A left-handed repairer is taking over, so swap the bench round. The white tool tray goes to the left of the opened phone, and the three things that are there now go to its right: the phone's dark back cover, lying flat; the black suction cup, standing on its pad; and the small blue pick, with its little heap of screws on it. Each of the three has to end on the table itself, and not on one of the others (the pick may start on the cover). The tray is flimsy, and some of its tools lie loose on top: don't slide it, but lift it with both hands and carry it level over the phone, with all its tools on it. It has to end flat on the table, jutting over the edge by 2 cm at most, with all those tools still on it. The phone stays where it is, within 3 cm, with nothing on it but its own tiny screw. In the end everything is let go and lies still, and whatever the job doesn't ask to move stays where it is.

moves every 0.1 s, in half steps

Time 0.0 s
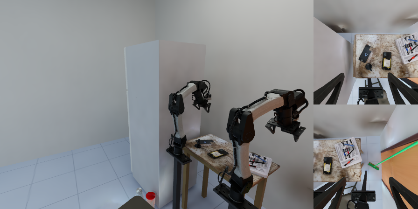C515 R664593425539589524547503412094 L598592545542588523548499412094

L497514497497494500495
L496528493494488503495
L490556487489478506488
L487566482487468504490
L480588475486454506488
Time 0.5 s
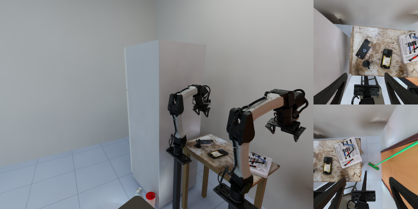C515 R664593425539589524547503412094 L597604542534592517556495418079

L479602473483444506488
L479616473482436507488
L481620479480432506488
L487606485483434506488
L491592489486438503488
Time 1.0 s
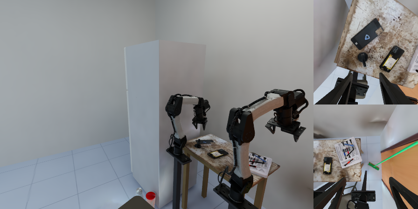C515 R664593425539589524547503412094 L591630535517598510582491443056

L499568496493452499488
L499562499496466499488
L501548501501478499488
L503540503504488499492
L504530504504492499500
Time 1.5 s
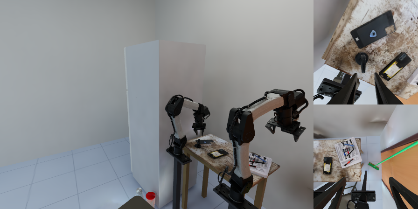C515 R664593425539589524547503412094 L590642534515598509590490458037

L503524506504496499500
L501514504
L499508504
L497502503
L496502501
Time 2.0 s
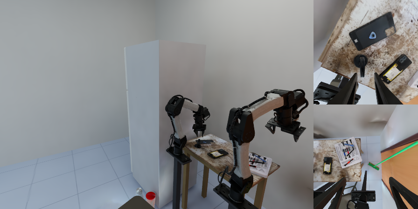C515 R664593425539589524547503412094 L591644534517598511590489459037

L493504499
L493504499
L493504499
L496502499
hold
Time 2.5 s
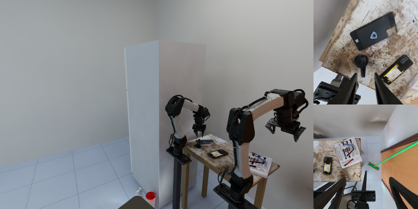C515 R664593425539589524547503412094 L591644534516598511591490459037

hold
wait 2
L497510494497506506500
L496518490496514513500
L491536489492514520500
L489548489486512526500
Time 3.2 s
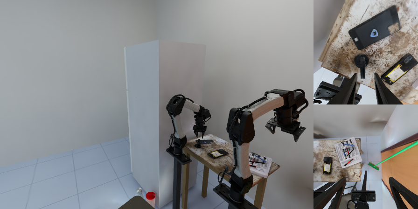C515 R664593425539589524547503412094 L591648533511599509590494457037

L484550490486508526500
L484548490485506524500
L487536493487504518500
L487530496490504516500
L491516497494504509495
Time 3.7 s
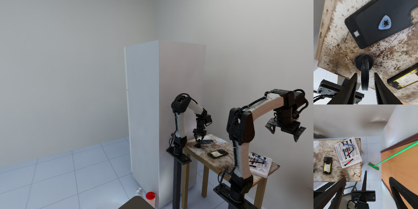C515 R664593425539589524547503412094 L589656532498600501590502457036

L493508499496504504495
L494504500497504503492
L494504500497504503492
L496504499497504503492
L496504499497504503492
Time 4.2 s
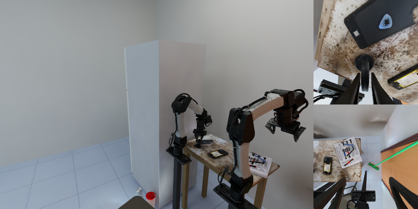C515 R664593425539589524547503412094 L589656532498600501590502456022

L496504499497504503492
L496504499497502503492
L497502497499502501492
L497500500499500501494
L499500499499500501495
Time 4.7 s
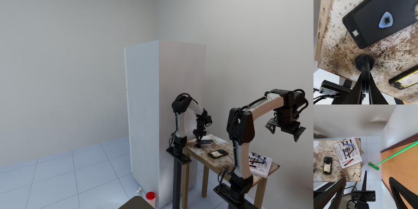C515 R664593425539589524547503412094 L589657532497600500589503454011

L499500499499498501495
L499500499499498501495
L501484501503498494506
L504470504507498487500
L509458506511498480500
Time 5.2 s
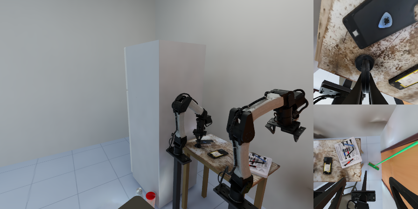C515 R664593425539589524547503412094 L589656532498600501589502454011

L510446507515498476500
L509450506514498477500
L507460504511498483500
L503476503506498489500
L501484501504498493500
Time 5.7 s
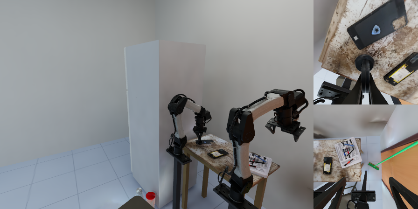C515 R664593425539589524547503412094 L590649533508599507589496454011

L500486500503500494500
L500486500503500494500
L501486501503498494500
L501486501503498494500
L501488501503498494500
L501492501
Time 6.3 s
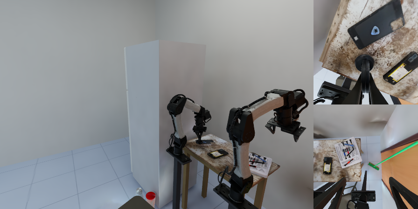C515 R664593425539589524547503412094 L590648533510599508589495454011

L501496501
hold
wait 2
R513498501500494500487 L501484499
R525496505499488501487 L501470499
R547492510497476500472 L517452477500514500500
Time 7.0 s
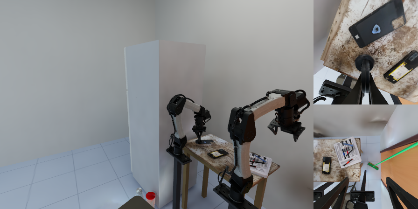C515 R666593425538590523548503412082 L589648532509599508589496454011

R557486514499468499478 L535436459503528497500
R555484515500462500469 L559446418504554499500
R548484517500460503480 L568466385504574501500
R534486517501464504478 L572484366504584504500
R523490517501466504488 L577492368506588506500
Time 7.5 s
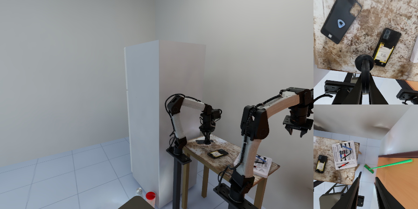C515 R681591427535590527563499422035 L599640515512599504567495426011

R507494513503472506488 L582496371507588507500
R503494511503478506493 L587496369507590504500
R494496509504484507500 L588496368509592503500
R490496507504490507500 L588496365507594501500
R486498506504492507500 L587498364509596503500
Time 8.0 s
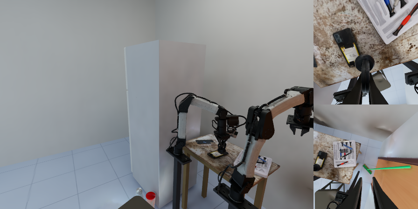C515 R685591428531590529571498430023 L616639483510599499509498400011

R487498504506496506500 L585500362507596504500
R489498506506496506500 L582502359507598504500
R490498504506496506500 L577506359507600507500
R490498504504496504500 L568508362507600507500
R494498503 L560510368507596510500
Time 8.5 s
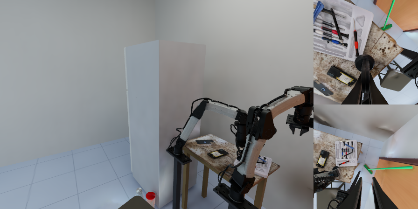C515 R684590429530590531572500431023 L632638458510599497457502410011

R496500501 L542524392507584510500
L526538414507574513500
L502560446507552513500
L495572465504534513500
L489574477501520510500
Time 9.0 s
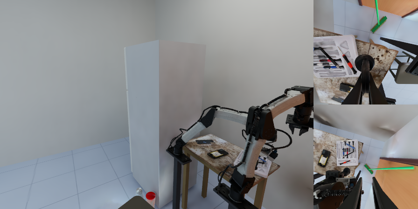C515 R683590429528590532573502431023 L639643444506600498426504433011

L491576477500514508500
L497570475499510504500
L504558470496508501500
L504546470496508501500
L503538472496508501500
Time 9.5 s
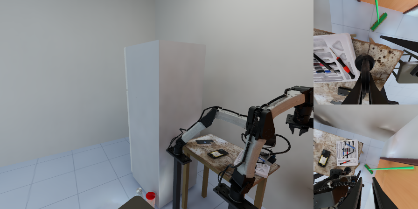C515 R683590429528590532573502431023 L639649445505600499425503434011

L500536475497508503500
L497536475497508503500
L496536476499508504500
L496534476499508504500
L496530479499508504500
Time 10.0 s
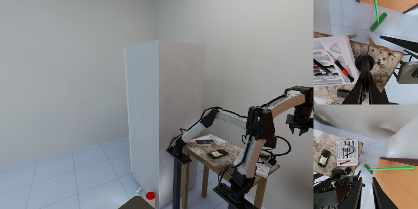C515 R683590429528590532573502431023 L638652443504600499424503435011

L496520484497504503500
L499508493
hold
hold
hold
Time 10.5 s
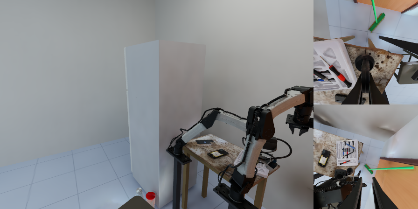C515 R683590429528590532573502431023 L638654441504600497423501437011

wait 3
L501504504501500501500
L501512504
L501518504503500503500
L500522503503500506500
L497524503504500507500
L497520503503500506500
L499510501503500503525
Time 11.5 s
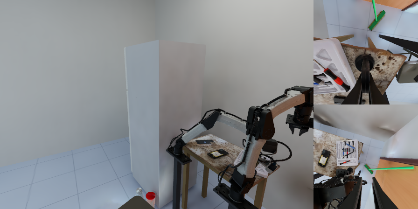C515 R683590429528590532573502431023 L638657441501600499423500437015

L499504501501500501525
L499504501501500501515
L500506503
L500504503
L500506503
L499490504
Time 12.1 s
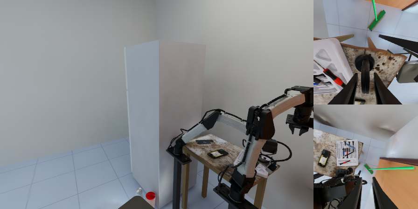C515 R683590429528590532573502431023 L638657441501600499423500437035

L499474504
L496442507
L492412509
L485392521
L476384536503498503500
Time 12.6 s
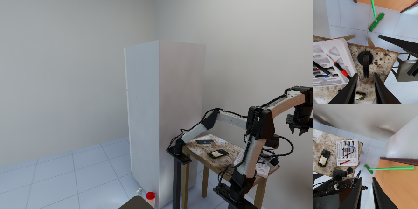C515 R683590429528590532573502431023 L638648441502600498422501437035

L462410575501466504500
L457432612499432501500
L450458645499404499500
L464466647494390489500
L478476636494386480500
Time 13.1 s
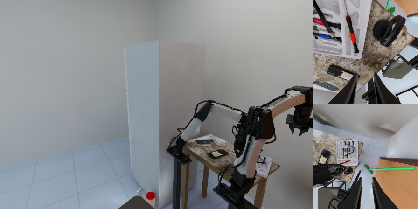C515 R683590429528590532573502431023 L628644465494600502455499411035

L484484630494386477500
L485488629494386477500
L485490632497386477500
L484490633498386479500
L481492633498386479500
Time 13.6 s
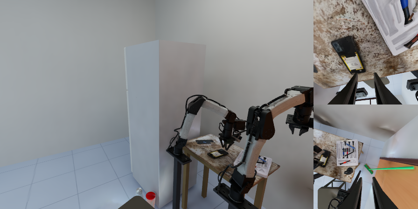C515 R683590429528590532573502431023 L622648493497600500524500403035

L480494635500386480500
L477496637501386482500
L477496637501388482500
L476496639503388483500
L473496639504390484500
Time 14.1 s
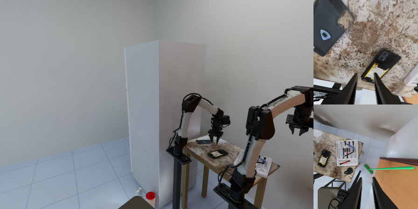C515 R683590429528590532573502431023 L615652522500600500582500443035

L473496639504390484500
L473500630504394487500
L474506620504396490500
L480516592503416491500
L489524571503434494500
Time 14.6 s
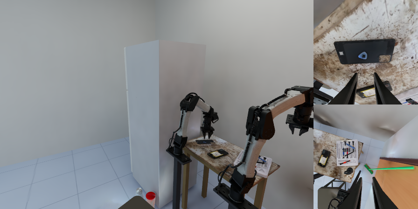C515 R683590429528590532573502431023 L609655547503600502600497501035

L498524548504460493500
L499528533504476496500
L499526521504486496500
L499524513503490497500
L499512510503492497500
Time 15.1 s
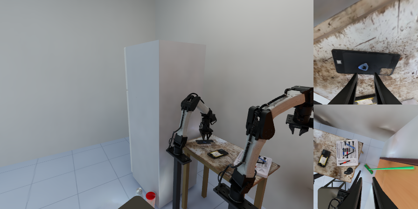C515 R683590429528590532573502431023 L609660551504600502599495512035

L499504510503492497500
L497500511504492499500
L496500510504492499500
L494500509503492500500
L493500507503492500500
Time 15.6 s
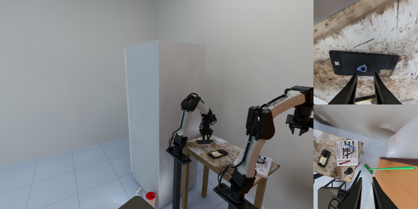C515 R683590429528590532573502431023 L609661551505600503599494513035

L493498507503494500500
L496498504
L499496504
L500494503
L500494503
